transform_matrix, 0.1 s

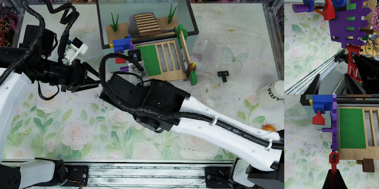R 240 23 244, 60 11 -79, 19 -98 1, 7. L 260 146 238, 5 -79 -61, -2 -61 79, 41. Camera -1 3 844, 34 2 -94, 1 -100 -2
right matrix: 0.777 0.188 0.601 0.240 0.154 -0.982 0.108 0.023 0.611 0.008 -0.792 0.244; gripper: 0.007
left matrix: 0.998 -0.020 0.055 0.260 0.031 -0.614 -0.788 0.146 0.050 0.789 -0.613 0.238; gripper: 0.041

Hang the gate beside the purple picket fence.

right matrix: 0.774 0.183 0.606 0.241 0.146 -0.983 0.109 0.024 0.616 0.004 -0.788 0.236; gripper: 0.000
left matrix: 0.998 -0.020 0.055 0.260 0.031 -0.614 -0.788 0.146 0.049 0.789 -0.613 0.237
